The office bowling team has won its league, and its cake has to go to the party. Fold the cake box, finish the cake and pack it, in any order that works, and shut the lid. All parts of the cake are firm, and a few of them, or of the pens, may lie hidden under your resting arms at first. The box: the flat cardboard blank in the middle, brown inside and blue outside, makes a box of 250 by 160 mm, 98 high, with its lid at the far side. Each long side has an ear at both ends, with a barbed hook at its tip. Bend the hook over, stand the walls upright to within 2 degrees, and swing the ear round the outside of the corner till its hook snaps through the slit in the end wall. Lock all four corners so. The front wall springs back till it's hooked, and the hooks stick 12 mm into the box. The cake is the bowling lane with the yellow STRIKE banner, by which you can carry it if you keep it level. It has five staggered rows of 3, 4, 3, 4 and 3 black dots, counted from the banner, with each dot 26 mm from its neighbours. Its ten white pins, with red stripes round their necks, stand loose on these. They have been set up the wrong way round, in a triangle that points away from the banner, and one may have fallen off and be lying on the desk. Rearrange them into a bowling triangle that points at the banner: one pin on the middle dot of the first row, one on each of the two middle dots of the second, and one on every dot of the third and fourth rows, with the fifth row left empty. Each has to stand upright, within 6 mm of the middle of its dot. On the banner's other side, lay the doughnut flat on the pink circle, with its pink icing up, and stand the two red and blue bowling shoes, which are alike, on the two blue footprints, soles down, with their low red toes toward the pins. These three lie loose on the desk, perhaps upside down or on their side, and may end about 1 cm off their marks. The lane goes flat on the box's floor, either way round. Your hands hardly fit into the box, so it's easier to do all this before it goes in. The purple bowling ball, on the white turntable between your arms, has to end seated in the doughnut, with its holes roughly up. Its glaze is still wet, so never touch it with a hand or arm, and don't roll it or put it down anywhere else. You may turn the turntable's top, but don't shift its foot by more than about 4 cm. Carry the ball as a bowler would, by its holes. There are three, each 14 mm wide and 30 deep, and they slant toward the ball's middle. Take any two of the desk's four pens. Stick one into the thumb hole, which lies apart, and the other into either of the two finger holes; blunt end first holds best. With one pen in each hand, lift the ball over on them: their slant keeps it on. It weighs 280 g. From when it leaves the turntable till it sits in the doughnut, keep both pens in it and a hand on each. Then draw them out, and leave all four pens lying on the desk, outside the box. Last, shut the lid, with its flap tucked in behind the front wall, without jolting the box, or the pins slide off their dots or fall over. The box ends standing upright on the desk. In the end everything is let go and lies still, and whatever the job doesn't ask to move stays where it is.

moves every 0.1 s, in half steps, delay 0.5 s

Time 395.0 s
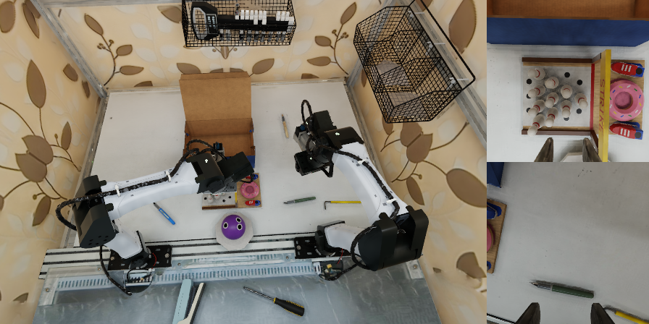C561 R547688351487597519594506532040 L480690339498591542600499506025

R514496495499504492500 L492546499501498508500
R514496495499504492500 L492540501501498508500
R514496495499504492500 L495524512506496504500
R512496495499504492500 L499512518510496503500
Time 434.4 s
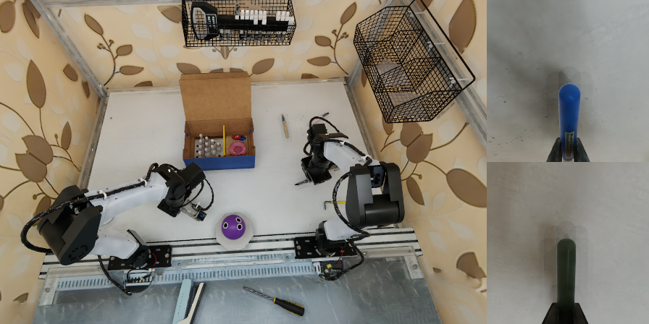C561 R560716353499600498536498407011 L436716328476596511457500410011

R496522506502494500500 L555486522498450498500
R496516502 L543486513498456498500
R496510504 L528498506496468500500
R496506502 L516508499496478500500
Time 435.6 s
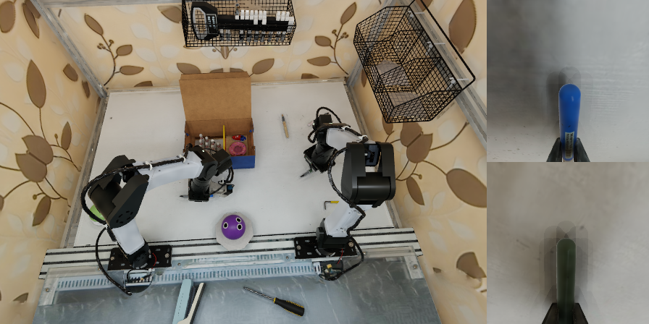C561 R565721365499600499552500415011 L454717336473596500504501400011

L498504496
L498504496
L498504496
L498504496
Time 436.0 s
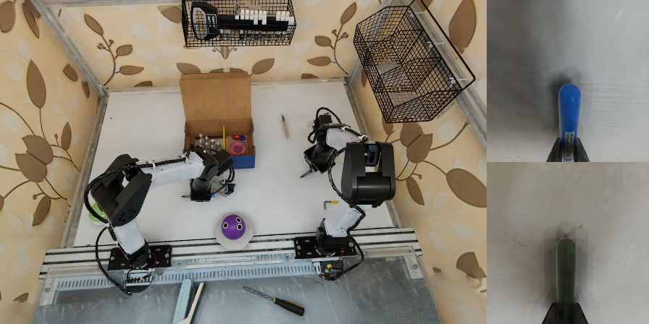C561 R565721365499600499553500415011 L455719337474597500505501400011

L498502496
L498504496
L496502496
L498502496
L498500496
L496500496
L496500496
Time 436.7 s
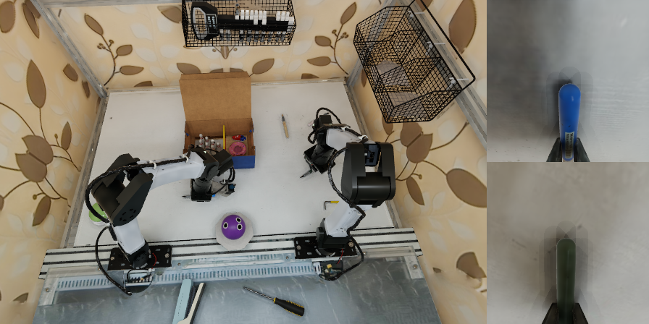C561 R565721364499600499553499415011 L455720337475597500506501400011

R500498500500500500520 L496500496498500502520
R500498500500500500520 L496502496498500502520
R500498502500500500513 L496500498498500502513
L496500498
L498500498
L498500496
L498500496
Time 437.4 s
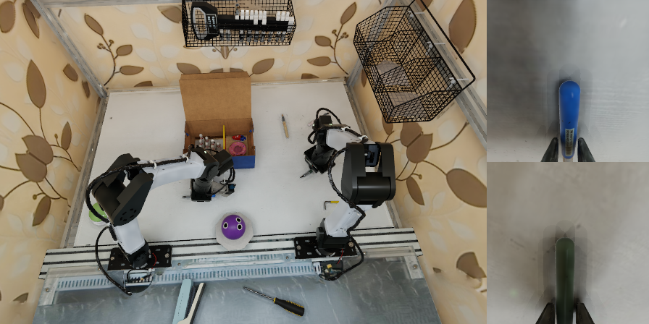C561 R565721364499600499553500415024 L455720337475597500506501400023

L498500498
L496500498
L498500498
L498500498
L496500498
L498500498
L498500498
L496500498
R500498504
R500498506 L498500498
R500498506
R500498504 L496500498
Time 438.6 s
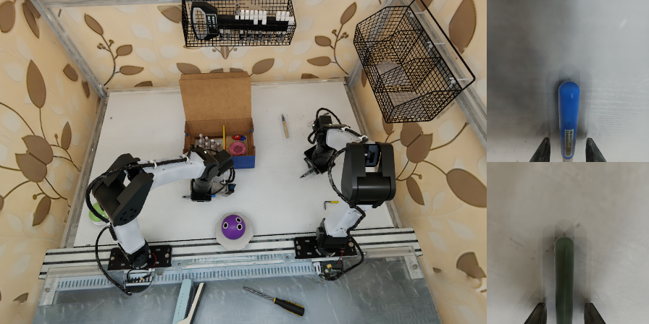C561 R565721364499600499553499415030 L455720337475597500506501400030

R500498504
R500498504
R500474504506500494500 L496476498498500496500
R498448502509500491500 L496452496499500490500
R496442502518500477500 L494446496500500474500
R494444502526500466500 L494446500503502458500
R496460498531504458500 L492458499503502450500
R503478490529506454500 L498474500504506446500
R509486493531510452500 L510480503504508442500
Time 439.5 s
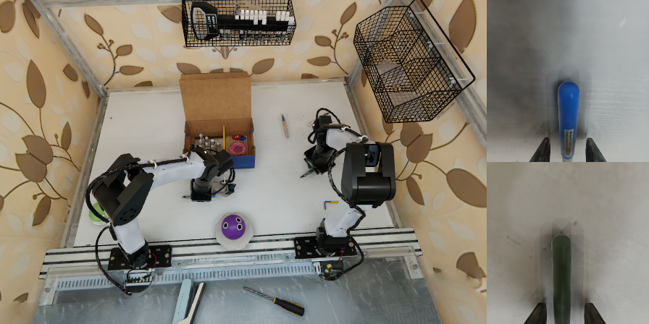C561 R565721363500600498553499415030 L455720337475597499506501400030

R510482499535512450500 L516480507506508440500
R512476505539512450500 L521476511510508439500
R512472507543512451500 L523472512512510437500
R514472507543512451500 L523470512512510435500
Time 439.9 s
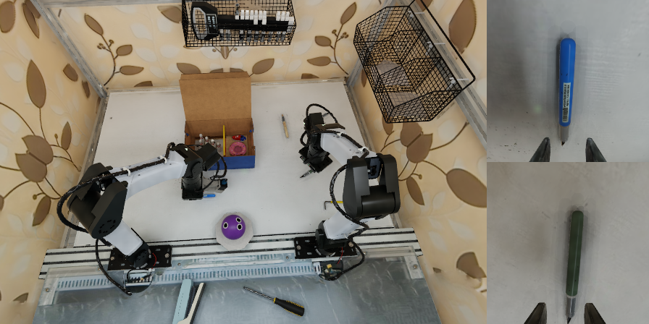C561 R561713363513599509556500417030 L452713336491600499509500400030

R514470505543512451500 L523468512512512435500
R512470503543512453500 L523466514514512435500
R510476499541510453500 L525464512514512433500
R511488491537510452500 L523462512516512433500
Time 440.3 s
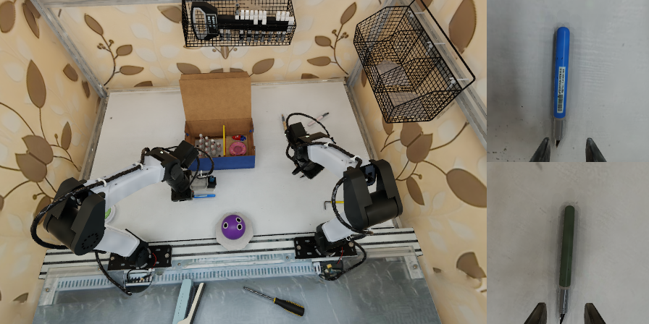C561 R559711361534592520557497418030 L449712335515599499511497401030

R511494487535510452500 L523460512518512433500
R515520489528510464500 L523458510520512433500
R517538491522508475500 L521456509520512437500
R518540495517508485500 L521458509520512447500
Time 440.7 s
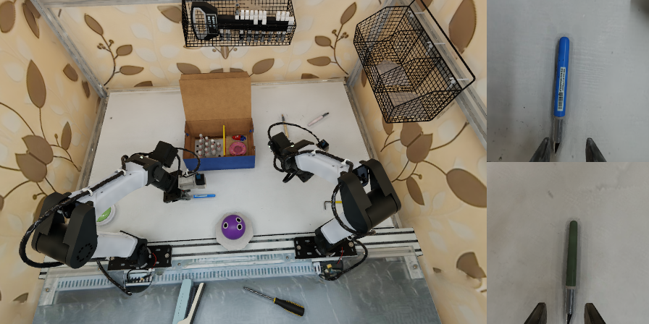C561 R557708361552578535556500417030 L448711335541591500512495401030

R516512507519504485500 L519464509520510445500
R517486517521500483500 L516472507518510443500
R517478513519498483500 L512486505515508453500
R515482509515498485500 L514492507516508465500
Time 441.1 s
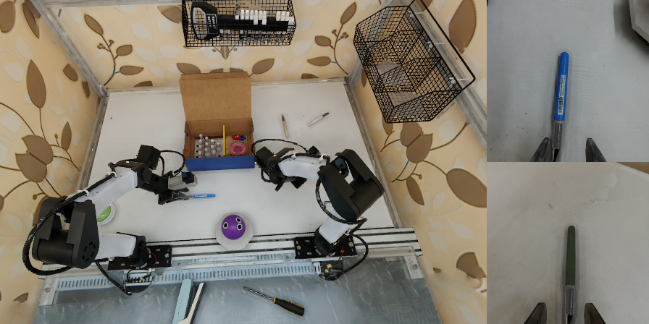C561 R556711359565563541554499416030 L447710335563577502512493401030

R514488505511498489500 L515492509518508475500
R514490501509498489500 L513494511515506481500
R512492501509498491500 L509496511513504485500
R514492499507500490500 L507498511513502487500
